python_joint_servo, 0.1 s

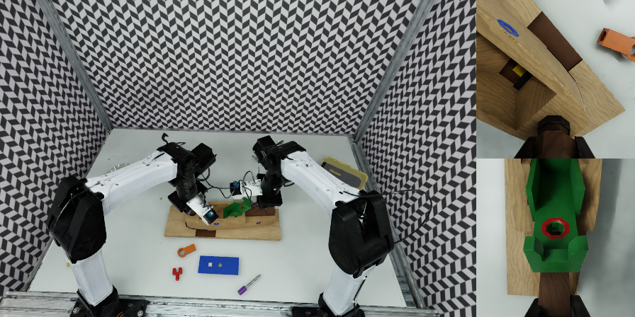R joints 27 102 85 -67 -10 -67, 298 -116 122, 0 19 -98, 100 9 1, 22. L joints -36 106 87 -72 -1 95, 279 105 108, 0 1 -100, -75 66 1, 30. Camera -110 -51 817, 65 2 -76, 4 -100 1
right.servo_j([0.474, 1.777, 1.483, -1.170, -0.174, -1.173])
right.gripper.move(0.022)
left.servo_j([-0.627, 1.842, 1.522, -1.248, -0.012, 1.666])
left.gripper.move(0.030)

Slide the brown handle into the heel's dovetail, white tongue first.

right.servo_j([0.490, 1.770, 1.505, -1.127, -0.235, -1.140])
right.gripper.move(0.000)
left.servo_j([-0.632, 1.850, 1.533, -1.250, -0.011, 1.659])
left.gripper.move(0.000)
